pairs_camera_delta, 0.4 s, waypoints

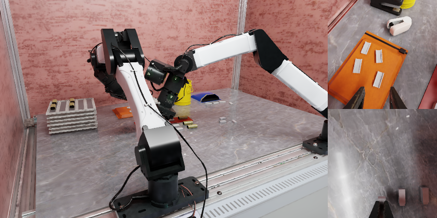R -37 63 809, -42 88 21, -27 -34 90, 9. L -150 -45 1006, 44 50 75, 78 20 -59, 37. Camera 360, 0 -95 -32

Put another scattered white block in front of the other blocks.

R: position x=-1 y=+17 z=+1 rotation rx=-1.5 ry=-1.4 rz=-1.8 grip=-6 | L: position x=+0 y=+0 z=+0 grip=+1
